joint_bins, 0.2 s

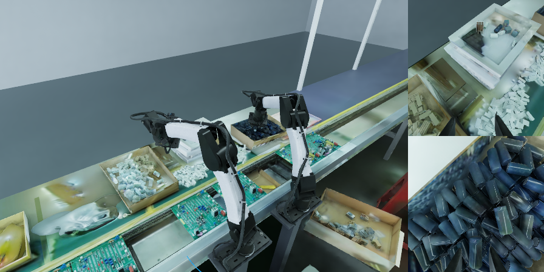R joints -22 125 101 -37 11 23, 486 -384 84, 37 -34 -86, -73 -69 -4, 28. L joints 12 113 98 -43 38 44, 498 155 187, 53 -52 -67, -70 -72 0, 42. Camera -310 550 824, 67 -48 -56, -58 -82 0

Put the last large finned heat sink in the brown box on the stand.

128 128 130 126 128 128 78 128 128 128 128 128 128 115
